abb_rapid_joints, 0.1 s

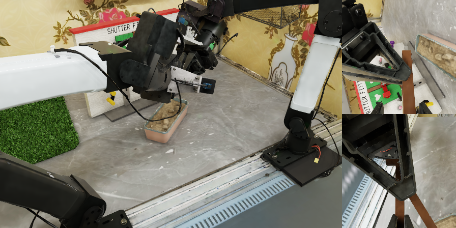R joints 33 88 75 -62 -57 -60, 171 -17 233, -36 77 -53, 93 31 -17, 8. L joints -75 57 48 -23 -27 78, 161 23 251, 64 -60 -48, -30 37 -88, 37. Camera -355 291 545, 73 -39 -56, -47 -88 0
T_ROB_R: MoveAbsJ [32.9,87.6,74.6,-61.9,-56.9,-60.3], vmax, fine, tool0;
T_ROB_R: g_MoveTo 8.5;
T_ROB_L: MoveAbsJ [-75.1,56.8,47.9,-23.4,-26.7,78.2], vmax, fine, tool0;
T_ROB_L: g_MoveTo 37.3;

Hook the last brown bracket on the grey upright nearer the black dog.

T_ROB_R: g_MoveTo 0.0;
T_ROB_L: MoveAbsJ [-75.2,56.9,46.2,-21.7,-26.6,78.6], vmax, fine, tool0;
T_ROB_L: g_MoveTo 36.6;
